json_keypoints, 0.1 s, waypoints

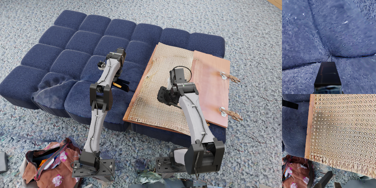R 282 -142 213, 37 30 -88, -23 -89 -40, 15. L 534 140 62, 19 32 -93, 86 -50 0, 22. Camera -156 -9 963, 53 -4 -85, -4 -100 1
{"right": {"points": [237.2, -177.8, 319.0, 285.6, -126.4, 220.4, 277.6, -157.6, 206.4]}, "left": {"points": [511.7, 102.2, 173.1, 552.4, 129.7, 61.7, 516.2, 150.7, 61.5]}}

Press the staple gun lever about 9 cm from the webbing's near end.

{"right": {"points": [237.4, -178.0, 318.8, 285.6, -127.3, 219.8, 277.8, -158.2, 206.2]}, "left": {"points": [501.4, 102.4, 206.1, 536.4, 136.9, 96.2, 519.0, 146.8, 95.6]}}
